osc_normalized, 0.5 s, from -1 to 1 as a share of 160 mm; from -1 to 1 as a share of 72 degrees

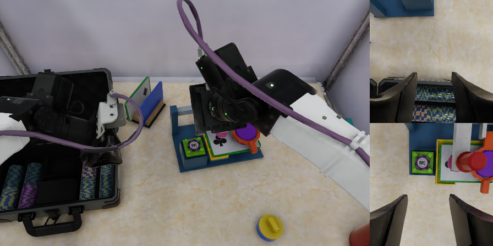R 368 -69 247, 63 16 -76, 22 -98 -2, 54. L 334 153 182, 16 -76 -63, -98 -20 -1, 46. Camera 8 5 719, 61 -2 -79, -1 -100 2

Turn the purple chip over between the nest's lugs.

[0.199, 0.174, -0.554, -0.006, 0.014, 0.003, -0.24, 0.000, 0.000, 0.000, 0.000, 0.000, 0.000, -0.03]
